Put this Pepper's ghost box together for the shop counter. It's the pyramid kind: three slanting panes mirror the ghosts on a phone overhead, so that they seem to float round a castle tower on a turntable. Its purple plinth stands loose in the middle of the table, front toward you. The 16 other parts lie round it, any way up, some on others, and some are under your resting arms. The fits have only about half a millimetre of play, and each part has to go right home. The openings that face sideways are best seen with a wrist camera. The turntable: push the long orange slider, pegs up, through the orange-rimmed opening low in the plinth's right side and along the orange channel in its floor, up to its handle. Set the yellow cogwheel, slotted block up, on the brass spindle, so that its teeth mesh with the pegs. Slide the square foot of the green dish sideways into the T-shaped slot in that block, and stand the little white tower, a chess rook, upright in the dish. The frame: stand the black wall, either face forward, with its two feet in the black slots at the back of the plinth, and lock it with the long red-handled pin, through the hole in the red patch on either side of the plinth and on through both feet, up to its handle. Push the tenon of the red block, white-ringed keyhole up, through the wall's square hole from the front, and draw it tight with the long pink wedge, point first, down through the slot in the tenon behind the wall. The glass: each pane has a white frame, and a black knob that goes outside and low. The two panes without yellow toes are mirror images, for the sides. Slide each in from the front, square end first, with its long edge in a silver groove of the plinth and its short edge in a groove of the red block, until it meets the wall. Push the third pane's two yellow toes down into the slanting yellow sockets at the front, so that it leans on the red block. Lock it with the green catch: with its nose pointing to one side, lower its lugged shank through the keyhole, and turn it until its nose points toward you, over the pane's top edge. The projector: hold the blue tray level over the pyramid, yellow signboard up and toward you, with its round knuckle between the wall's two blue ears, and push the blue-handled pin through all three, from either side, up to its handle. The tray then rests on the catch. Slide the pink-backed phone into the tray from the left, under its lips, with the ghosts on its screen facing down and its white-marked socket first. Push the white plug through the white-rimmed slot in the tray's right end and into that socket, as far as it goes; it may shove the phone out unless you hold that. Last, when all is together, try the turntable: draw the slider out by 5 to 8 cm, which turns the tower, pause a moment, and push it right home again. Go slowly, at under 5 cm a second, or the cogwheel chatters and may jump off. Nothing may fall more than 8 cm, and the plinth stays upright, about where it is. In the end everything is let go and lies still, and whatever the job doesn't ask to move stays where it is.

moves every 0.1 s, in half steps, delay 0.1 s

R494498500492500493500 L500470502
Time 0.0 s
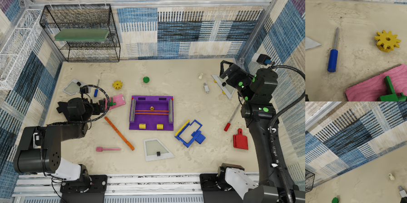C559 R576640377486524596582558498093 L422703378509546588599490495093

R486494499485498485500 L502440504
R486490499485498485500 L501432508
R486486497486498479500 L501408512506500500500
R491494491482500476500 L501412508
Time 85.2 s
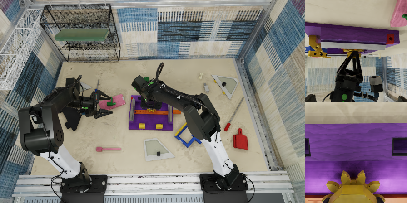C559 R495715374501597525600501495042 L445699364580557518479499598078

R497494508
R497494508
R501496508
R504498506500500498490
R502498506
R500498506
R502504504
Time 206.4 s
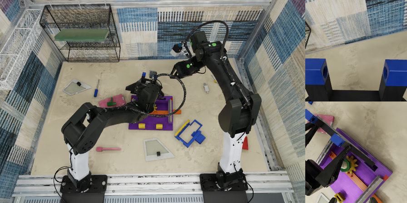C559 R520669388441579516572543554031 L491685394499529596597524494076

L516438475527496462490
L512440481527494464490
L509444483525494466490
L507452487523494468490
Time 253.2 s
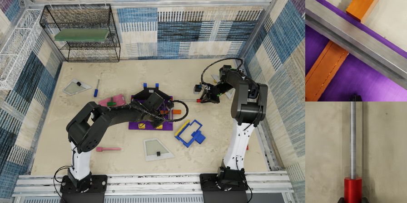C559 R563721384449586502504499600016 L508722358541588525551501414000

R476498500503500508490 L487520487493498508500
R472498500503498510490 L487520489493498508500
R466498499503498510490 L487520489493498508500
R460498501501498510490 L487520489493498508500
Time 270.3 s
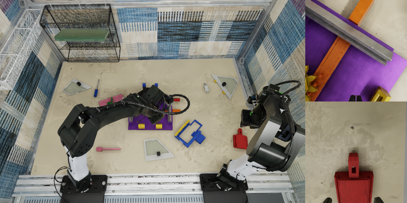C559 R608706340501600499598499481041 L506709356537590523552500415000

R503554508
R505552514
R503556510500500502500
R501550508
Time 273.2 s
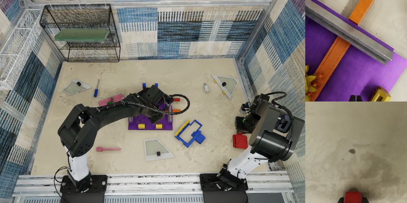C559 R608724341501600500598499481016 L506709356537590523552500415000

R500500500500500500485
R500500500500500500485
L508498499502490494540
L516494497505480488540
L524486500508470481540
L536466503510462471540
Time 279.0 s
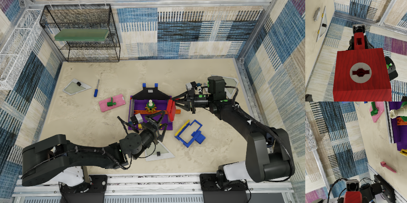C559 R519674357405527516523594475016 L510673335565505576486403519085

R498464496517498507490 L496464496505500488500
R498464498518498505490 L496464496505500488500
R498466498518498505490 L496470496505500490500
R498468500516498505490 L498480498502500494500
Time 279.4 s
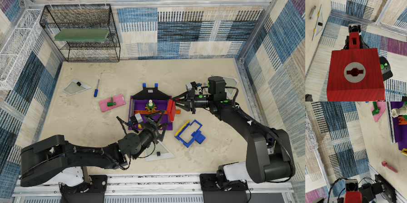C559 R519673357405526516522595476016 L509670335565502576482403518085

R498478500510498503490 L500492498
R500490500
hold
hold
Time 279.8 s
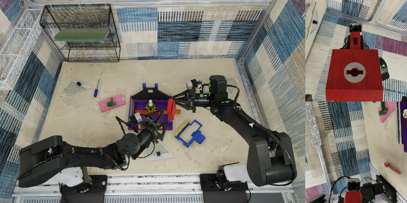C559 R519670357404523517520596482016 L509668335565500576480403517085

hold
L511502513
L520502526
L529502536
L535508541
L528512530
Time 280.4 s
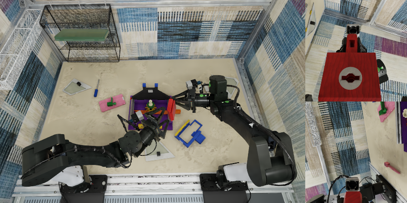C559 R519670357404523517520596481016 L511667337564499577479404516085

R500496502 L524510524
L524506522
L521504520
L521506520
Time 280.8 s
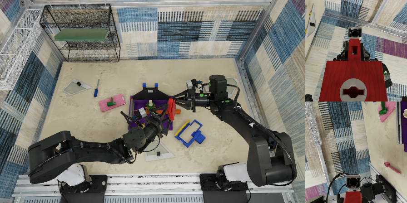C559 R519669357404523516520596482016 L514667341564499577480403516085

L519510518
L521510520
L521510520
L520508522
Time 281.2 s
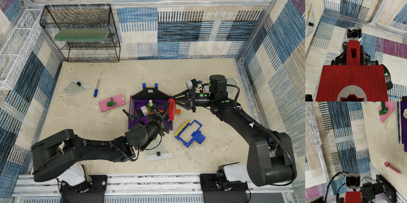C559 R519669357404523516520596482016 L516667343564499577479403516085

L520510522
L517512517
L513514511
L509514509
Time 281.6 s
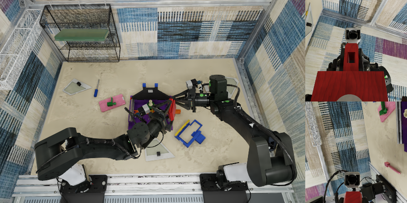C559 R519669357404523516520596482016 L517667344564499577479404516085

L509514509
L509514509
L509514509
L508512507
L504506504
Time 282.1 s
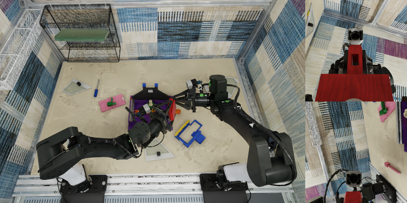C559 R519669357404523516520596482016 L518668345565500576480403517085

hold
hold
hold
hold
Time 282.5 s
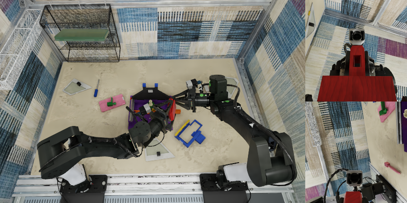C559 R519669357404523517520596482016 L518668346565500576480403517085

L500500500500498502460
L500500500500498502460
L500500500500498500460
L500502500500498502460
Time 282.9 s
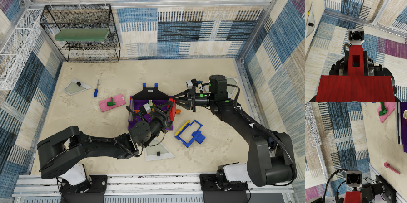C559 R519670357404524517521596482016 L518668346565500576480403517065

L500502500500498502460
L500502500500498502460
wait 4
R500500500500500502520
R500500500500500502520
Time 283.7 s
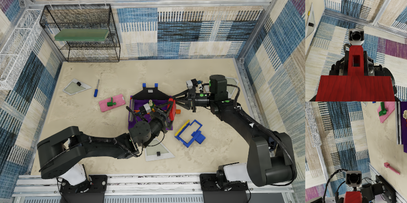C559 R519669357404524517521596482017 L519668346565500576480403517066

R498500500500498502517
R500504498 L500494498
R500504498 L502488496502504496490
R500504498 L502488496502504494490
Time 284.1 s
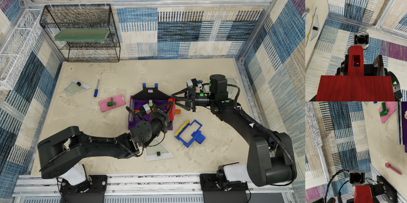C559 R519669357404523517520596482034 L518670346563503577483403518066

R518500495500500498500 L502490496502504496490
R537496495 L500490498
R537498495 L500490498
R541492495 L500490498
R537494491 L498492500
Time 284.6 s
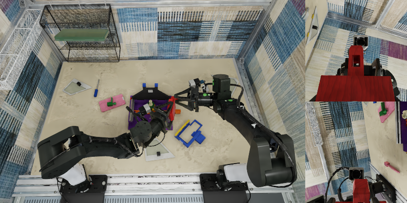C559 R522668357404523517520596482034 L518669346564502577482403518066

R537494489 L498494500
R527496490 L498496500
R521498488
R521498488
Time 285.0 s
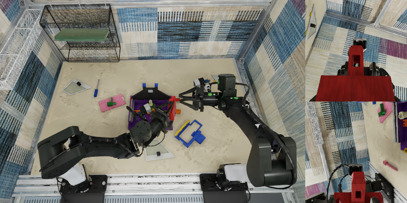C559 R526667356404523517520596483034 L519669346565501576482403517066

R525498492
R525496492
R523498490
R521498490
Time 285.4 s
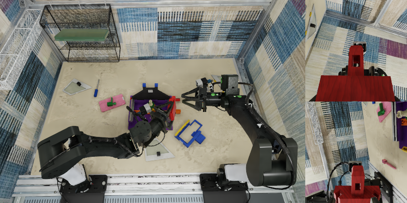C559 R529666356404523517521596484034 L519669346565501576482403517066

R515500491
R511502493
R506504494
R506504496
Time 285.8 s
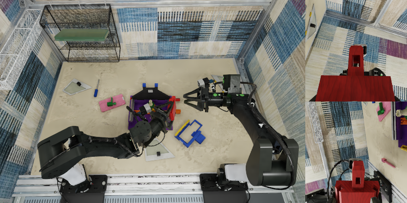C559 R531666355404524516521596484034 L519669346565501576482403517066

R506504498
R506502498
R506502500
R504502500
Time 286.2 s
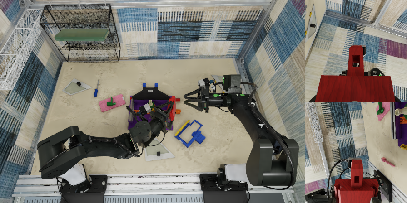C559 R531666355404524516521596483034 L519669346565501576482403517066

hold
R500504500
R500504500
R500504502
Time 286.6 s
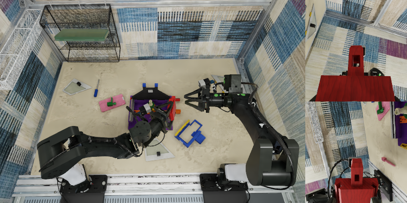C559 R532666354404524516521596483034 L519669346565501576481403517066

R500504502
hold
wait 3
L497510508503496510490
L495520516504492522490
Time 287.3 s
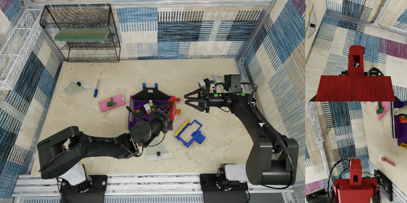C559 R532666355404524516521596482034 L519669346565501576482403517066

L492532523507488535490
L492540529509486545490
L489540533510486551490
L491540535512486553490
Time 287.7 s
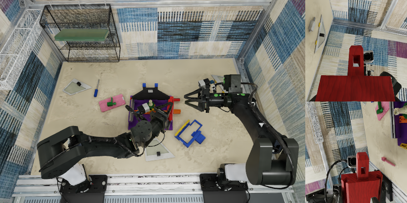C559 R532666355404524516521596482034 L517672348561508579495401513066

L489544533512486557490
L487548533509486559490
L486552531507486561490
L484556531507488563490
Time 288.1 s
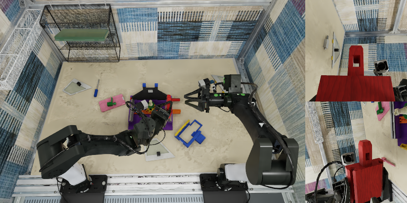C559 R532666355404524516521596482034 L515675351555514582515401507066

L480560530507488565490
L478560528505490565490
L476556528505490565490
L476552526505492565490
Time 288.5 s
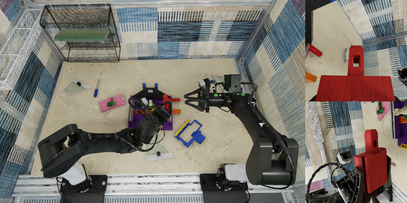C559 R532666355404524516521596482034 L511680355545525586543410504066

L474550526505492565490
L470552524503492566490
L468550522503494566490
L466548521501494566490
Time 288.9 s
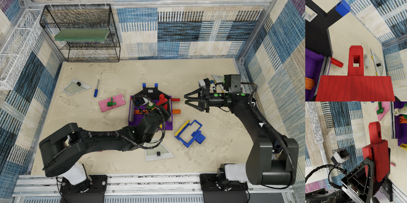C559 R532666355404524516521596482034 L508684357537532587563422502066

L466546521501494568490
L464544519501494568490
L463544517501496568490
L459542517499496568490
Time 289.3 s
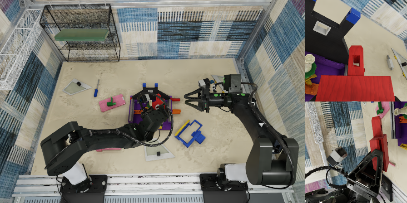C559 R532666355404524516521596482034 L503687359526539588583445500066

L459540517499496568490
L459536515497498568490
L459534515497498566490
L459534515497498566490
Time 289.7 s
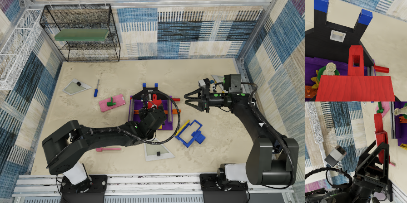C559 R532666355404524516521596482034 L499690361515544588595469499066

L464534521496498556490
L472534524497498544490
L478532526497498534490
L484528523498496526490
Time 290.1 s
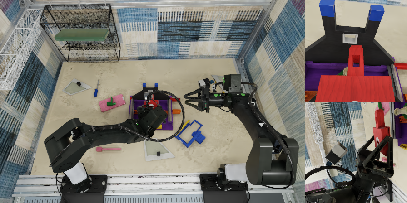C559 R532666355404524516521596482034 L495692363507547588599489498066

L490524521498496520490
L494518522499496514490
L494518524499496512490
L496520526499496510490
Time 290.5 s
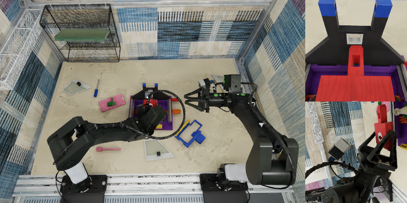C559 R532666355404524516521596482034 L493695365503548588600497498066

L500518522500496506490
L503514516
L505510510
L507510509
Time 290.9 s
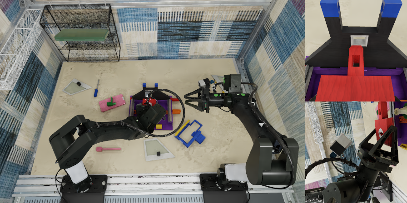C559 R532666355404524516521596482034 L492696367502548587600499499066

L505510508
L505510508
L504510506
L500506504
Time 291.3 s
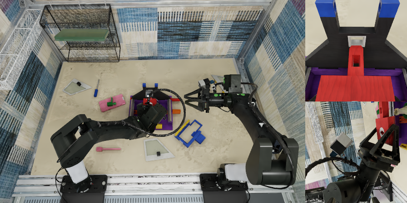C559 R532666355404524516521596482034 L493697368502548587600499499066

L498502504
hold
hold
hold
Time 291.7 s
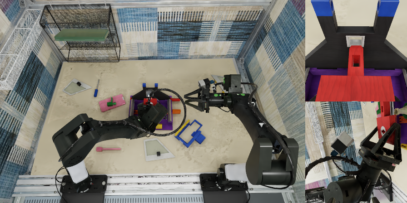C559 R532666355404524516521596482034 L493697368501549587600499499066

hold
hold
L498502504
L499502508
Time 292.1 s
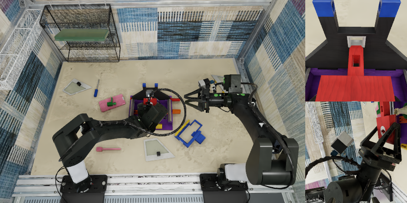C559 R532666355404524516521596482034 L493697368501548588600500499066

L499500512
L501498512
L503498512
L505500510
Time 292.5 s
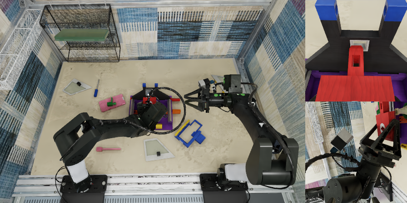C559 R532666355404524516521596482034 L492697370499548588600500501066

L505500508
L505500508
L507498511
L507500511
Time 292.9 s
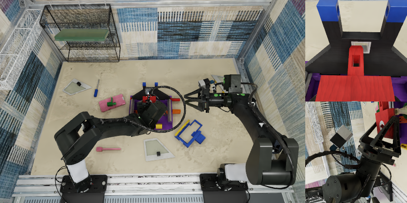C559 R532666355404524516521596482034 L492697372498548588600501502066

L507500511
L507498511
L507498511
L507500511
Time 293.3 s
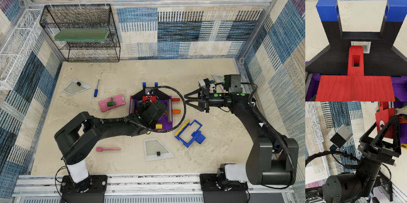C559 R532666355404524516521596482034 L492697372498548588600501501066

L507500511
L507498509
L508498507
L508498507
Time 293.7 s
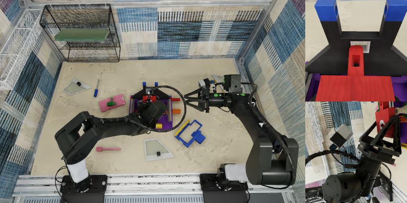C559 R532666355404524516521596482034 L492697372498548587600502501066

L506498506
L506498506
L506498504
L506498504
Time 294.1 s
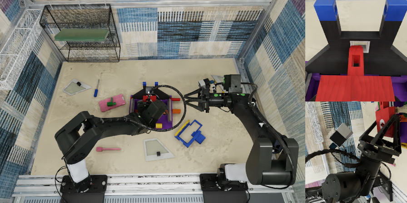C559 R532666355404524516521596482034 L492697372499549587600502500066

L504498504
L504498502
L504498502
L504498502
L504498502
L504498502
hold
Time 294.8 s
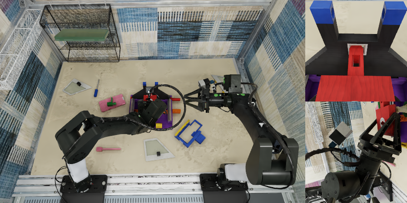C559 R532666355404524516521596482034 L493697374501549587600499499066

L497502490
L497502490
L495502490
L494502506
L494502520496500502490
L496500528494500504490
L499500532494502504490
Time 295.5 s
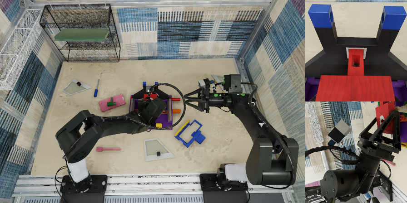C559 R532666355404524516521596482034 L493697375501549587600499499066

L500500530494502504490
L498500528494502504490
L498502520494502504490
L499502516
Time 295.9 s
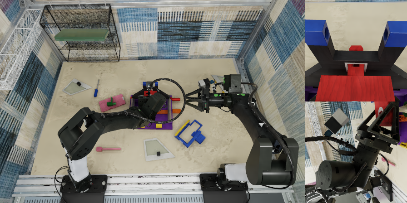C559 R532666355404524516521596482034 L493697380501551586600500499066

L499502514
L499502514
L499502516
L501502518
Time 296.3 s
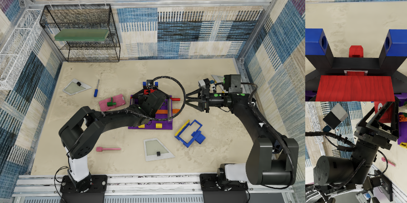C559 R532666355404524516521596482034 L493696381501552586600500499066

L501504518
L499502514
L499502512
L499502512
